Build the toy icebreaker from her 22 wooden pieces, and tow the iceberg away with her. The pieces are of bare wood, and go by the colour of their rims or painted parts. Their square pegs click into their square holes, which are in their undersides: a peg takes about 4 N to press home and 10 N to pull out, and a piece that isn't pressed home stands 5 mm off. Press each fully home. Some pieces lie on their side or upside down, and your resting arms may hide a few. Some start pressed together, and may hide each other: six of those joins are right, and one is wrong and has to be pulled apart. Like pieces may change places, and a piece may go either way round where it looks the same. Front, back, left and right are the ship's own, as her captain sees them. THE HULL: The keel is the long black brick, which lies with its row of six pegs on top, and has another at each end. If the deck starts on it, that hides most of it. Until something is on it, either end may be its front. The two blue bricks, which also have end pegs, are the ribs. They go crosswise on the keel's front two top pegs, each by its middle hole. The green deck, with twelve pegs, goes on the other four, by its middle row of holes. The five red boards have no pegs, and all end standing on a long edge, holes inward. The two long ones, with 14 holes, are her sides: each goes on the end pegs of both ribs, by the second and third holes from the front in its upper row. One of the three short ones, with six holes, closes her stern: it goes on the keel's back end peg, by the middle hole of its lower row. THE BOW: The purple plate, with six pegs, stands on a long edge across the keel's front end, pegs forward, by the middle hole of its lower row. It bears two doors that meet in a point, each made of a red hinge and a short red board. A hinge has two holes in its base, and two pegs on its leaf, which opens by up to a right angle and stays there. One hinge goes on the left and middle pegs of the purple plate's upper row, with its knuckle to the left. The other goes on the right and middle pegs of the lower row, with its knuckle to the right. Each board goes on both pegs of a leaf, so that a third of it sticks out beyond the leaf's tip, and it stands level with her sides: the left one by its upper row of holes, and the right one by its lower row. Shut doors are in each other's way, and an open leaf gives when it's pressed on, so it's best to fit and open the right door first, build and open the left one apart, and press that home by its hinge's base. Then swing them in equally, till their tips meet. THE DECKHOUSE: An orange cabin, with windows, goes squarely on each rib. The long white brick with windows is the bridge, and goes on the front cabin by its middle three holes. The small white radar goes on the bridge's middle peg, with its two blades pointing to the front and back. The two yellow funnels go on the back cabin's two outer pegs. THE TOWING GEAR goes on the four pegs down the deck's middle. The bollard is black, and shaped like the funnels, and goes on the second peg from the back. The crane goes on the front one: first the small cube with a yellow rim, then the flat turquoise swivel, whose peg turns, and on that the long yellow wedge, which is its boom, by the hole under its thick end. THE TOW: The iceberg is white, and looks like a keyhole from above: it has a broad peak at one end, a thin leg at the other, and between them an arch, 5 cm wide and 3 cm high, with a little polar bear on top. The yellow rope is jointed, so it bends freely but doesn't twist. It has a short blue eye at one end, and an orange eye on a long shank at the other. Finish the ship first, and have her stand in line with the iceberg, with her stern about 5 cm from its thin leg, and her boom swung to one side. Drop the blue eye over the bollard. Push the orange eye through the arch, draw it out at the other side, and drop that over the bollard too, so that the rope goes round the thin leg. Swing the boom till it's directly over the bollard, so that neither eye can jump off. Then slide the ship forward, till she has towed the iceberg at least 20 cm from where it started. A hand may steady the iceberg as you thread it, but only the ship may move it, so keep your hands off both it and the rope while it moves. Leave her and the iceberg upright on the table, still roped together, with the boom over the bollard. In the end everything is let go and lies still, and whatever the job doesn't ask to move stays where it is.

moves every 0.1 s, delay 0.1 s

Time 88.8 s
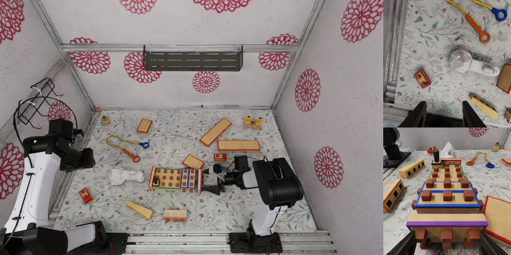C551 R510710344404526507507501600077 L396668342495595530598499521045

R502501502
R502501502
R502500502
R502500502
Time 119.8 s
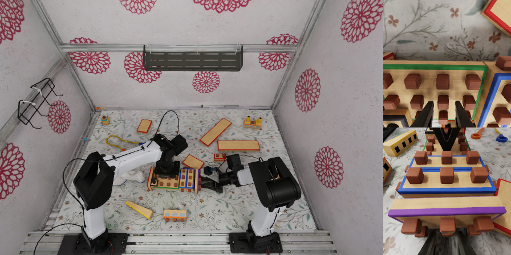C551 R507718344412547506508500600027 L473708347501600500600499495028

R495499499500499500500 L497516497498500502500
R494498499 L495522495496500504500
R491497500500498501500 L491528491494500506500
R488495499500498502500 L490530489493500507500
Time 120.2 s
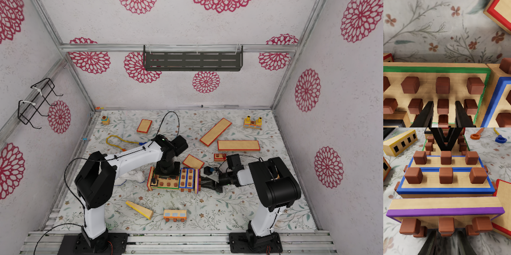C551 R507718344412547507508499600027 L472709347501600499600499495028

R487493499501497503500 L488533488493500508500
R486491500501497504500 L486538486491500509500
R484489499502495505500 L486539485491500509500
R482486499503494507500 L486539485491500509500
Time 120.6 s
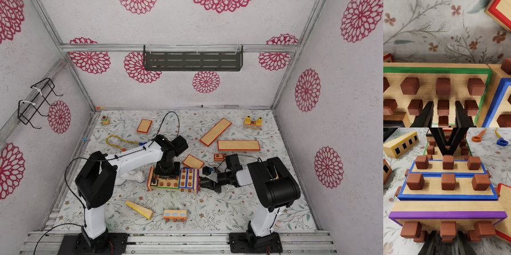C551 R506717344412547506507499600027 L472709347500600499600500495028

R482486499503494507500 L486539485491500510500
R483486499503494507500 L485540485491500510500
R484486499503494507500 L485540485491500510500
R486486498503494507500 L485540485491500510500
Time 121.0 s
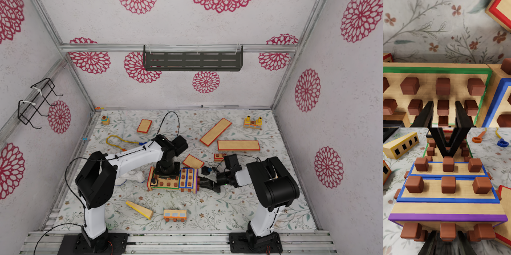C551 R505717344412546506506499600027 L472709347500600499600500495028

R494493500501497503500 L489532488493500507500
R500498502499500500500 L492524491495500505500
R501499502 L492523491495500505500
R503500502499501500500 L494518494497500504500
R504500502 L496513495498500502500
R505501501498502499500 L498510497499500501500
R505501501 L499507498500500501500
R506502500 L500505499501500500500
R506502500 L500502500
R507502500 L500499500
R506502499 L501496500502500499500
R506501499 L501495500
